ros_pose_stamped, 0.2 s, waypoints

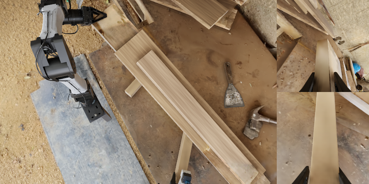R 196 -193 56, 48 55 -69, 74 -67 -1, 45. L 234 539 227, 91 -24 -33, 16 -54 83, 34. Camera 106 5 1004, 12 22 -97, 87 -49 0
right_pose: {position: {x: 0.1958, y: -0.1925, z: 0.0561}, orientation: {x: -0.839, y: -0.372, z: -0.360, w: 0.166}}
right_gripper: {position: 0.0454}
left_pose: {position: {x: 0.2343, y: 0.5386, z: 0.2269}, orientation: {x: 0.750, y: 0.323, z: 0.457, w: 0.354}}
left_gripper: {position: 0.0338}

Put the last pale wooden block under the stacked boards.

right_pose: {position: {x: 0.2256, y: -0.1887, z: 0.0544}, orientation: {x: -0.868, y: -0.297, z: -0.378, w: 0.124}}
right_gripper: {position: 0.0006}
left_pose: {position: {x: 0.2341, y: 0.5385, z: 0.2268}, orientation: {x: 0.750, y: 0.323, z: 0.456, w: 0.354}}
left_gripper: {position: 0.0000}
